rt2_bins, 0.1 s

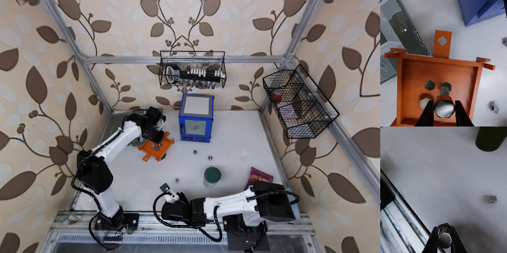R 79 55 94, 48 56 -68, 71 -70 -7, 15. L 369 130 162, 27 -11 -96, -39 -92 -1, 26. Camera -127 -61 895, 63 2 -78, 1 -100 -2

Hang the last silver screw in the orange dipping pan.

0 130 127 137 138 131 123 255 128 128 127 128 128 128 255
